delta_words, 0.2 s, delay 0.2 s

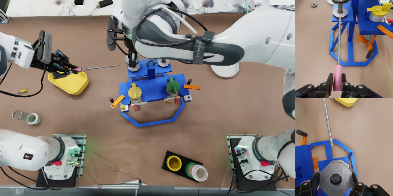R -80 588 387, -17 98 0, 1 0 100, 58. L -338 603 344, 59 80 10, 17 0 -99, 16. Camera 934, -2 94 33, 100 2 0

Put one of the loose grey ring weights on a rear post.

R down 26 tipaway 0 close 40 L right 0 close 15
